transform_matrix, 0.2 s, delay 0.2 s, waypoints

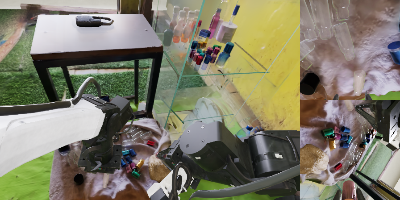R 192 -32 151, 54 41 -74, 51 53 67, 15. L 230 124 49, -2 4 -100, -22 -98 -3, 28. Camera 6 95 568, 66 -23 -71, -22 -97 12
right matrix: -0.668 0.511 0.540 0.192 0.740 0.535 0.409 -0.032 -0.080 0.673 -0.735 0.151; gripper: 0.015
left matrix: 0.976 -0.217 -0.022 0.230 -0.216 -0.976 0.036 0.124 -0.030 -0.031 -0.999 0.049; gripper: 0.028

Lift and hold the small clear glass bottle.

right matrix: -0.654 0.517 0.552 0.193 0.753 0.513 0.412 -0.033 -0.070 0.685 -0.725 0.156; gripper: 0.000
left matrix: 0.978 -0.206 -0.023 0.232 -0.205 -0.979 0.021 0.118 -0.027 -0.016 -1.000 0.052; gripper: 0.027
